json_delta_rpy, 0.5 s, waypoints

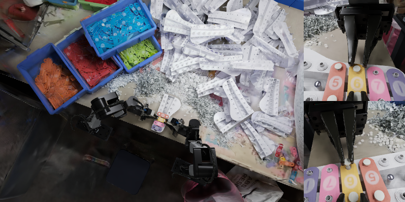R 201 -68 47, 8 93 -35, 99 -12 -9, 18. L 200 -3 48, 5 -97 -23, -100 -6 3, 9. Camera 51 -40 1408, 16 7 -98, 41 -91 0

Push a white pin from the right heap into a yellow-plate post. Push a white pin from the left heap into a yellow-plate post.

{"right": {"position": {"x": 0.1, "y": 0.0, "z": 0.0}, "grip": 0.20}, "left": {"position": {"x": 0.0, "y": 0.0, "z": -6.0}, "rotation": {"roll": -0.4, "pitch": -0.1, "yaw": 0.0}, "grip": 0.04}}
